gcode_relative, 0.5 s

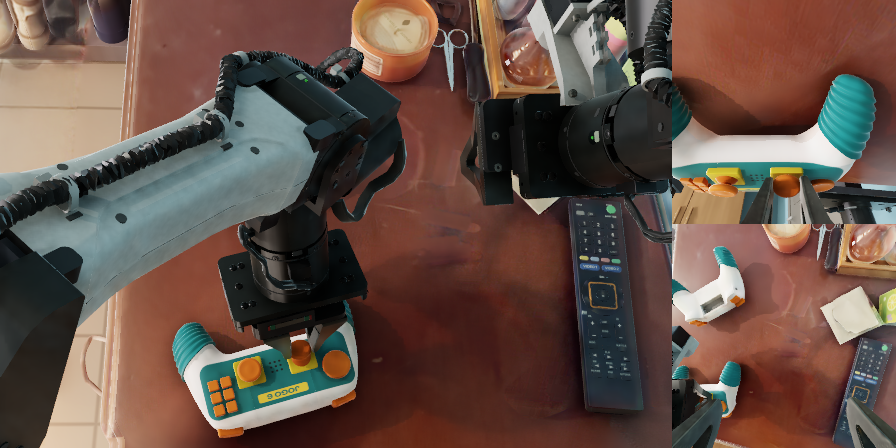R 302 -191 202, 40 20 -89, 15 -98 -15, 89. L 209 -23 63, -30 -8 -95, 26 -97 0, 19. Camera 3 0 703, 44 -8 -89, -4 -100 7

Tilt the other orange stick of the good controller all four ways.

T1 G91 G1 X0.0 Y0.0 Z0.0 A0.0 B0.0 C0.0 S89.7
T2 G91 G1 X-4.4 Y-1.0 Z1.3 A2.8 B-11.0 C-0.1 S12.4
